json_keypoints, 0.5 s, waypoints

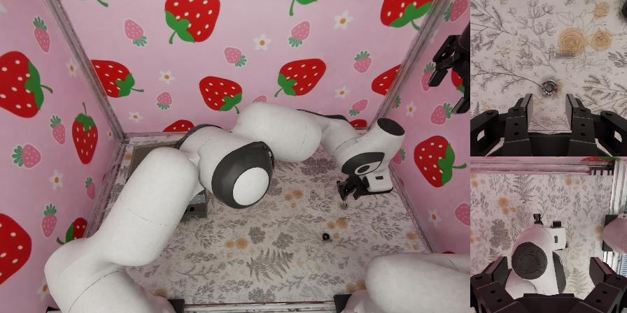R 321 -385 519, 0 0 -100, -100 -1 0, 85. L 356 -337 74, 0 0 -100, -8 100 0, 35. Camera -114 53 866, 64 0 -77, -2 -100 -2
{"right": {"points": [321.6, -384.9, 638.9, 373.7, -384.8, 518.7, 268.7, -385.9, 519.0]}, "left": {"points": [356.3, -337.3, 194.3, 353.8, -309.9, 74.3, 358.2, -364.9, 74.3]}}

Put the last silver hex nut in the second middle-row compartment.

{"right": {"points": [321.3, -385.1, 639.0, 373.7, -384.9, 518.9, 268.7, -385.9, 519.1]}, "left": {"points": [353.9, -336.8, 144.2, 352.0, -309.0, 24.2, 357.5, -363.9, 24.1]}}
